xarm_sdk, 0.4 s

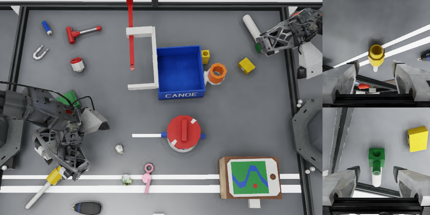R 258 -324 69, 29 12 -95, -39 92 0, 54. L -92 261 43, -42 37 -83, -66 -75 -1, 52. Camera -158 -16 821, 29 1 -96, 0 -100 -1
right.set_servo_cartesian([257.9, -323.9, 69.2, -179.8, 18.3, -156.9])
right.set_gripper_position(713)
left.set_servo_cartesian([-92.2, 261.4, 43.0, -179.6, 34.3, -40.8])
left.set_gripper_position(682)

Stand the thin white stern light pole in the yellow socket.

right.set_gripper_position(730)
left.set_servo_cartesian([-100.3, 267.7, 31.3, -179.6, 34.3, -41.4])
left.set_gripper_position(686)
